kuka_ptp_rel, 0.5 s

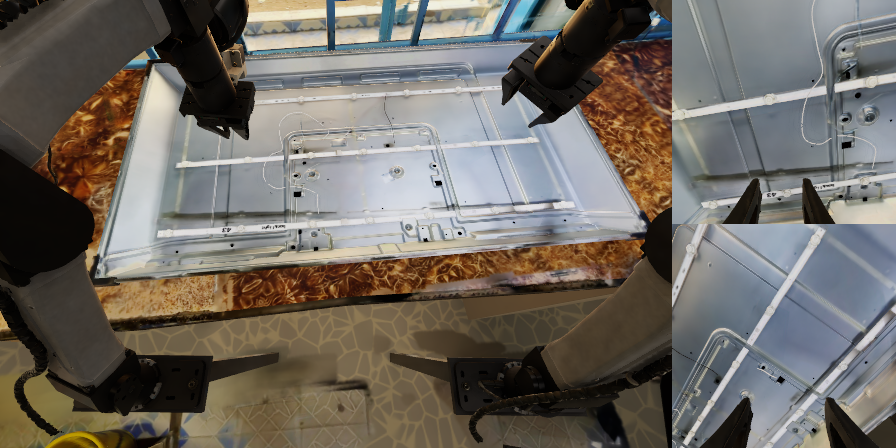R joints 2 114 115 -81 5 52, 417 -310 187, 19 -9 -98, -76 -64 -9, 54. L joints -20 123 120 -83 -2 -16, 405 168 141, 7 1 -100, -7 -100 -1, 31. Camera 61 -12 552, 38 0 -92, 1 -100 0

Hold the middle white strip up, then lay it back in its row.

R: PTP_REL {A1 0.60, A2 17.82, A3 20.99, A4 -8.53, A5 -2.36, A6 15.96}
R: GRIP(46.6)
L: PTP_REL {A1 -0.88, A2 5.46, A3 -4.18, A4 6.75, A5 0.52, A6 -0.41}
L: GRIP(30.5)
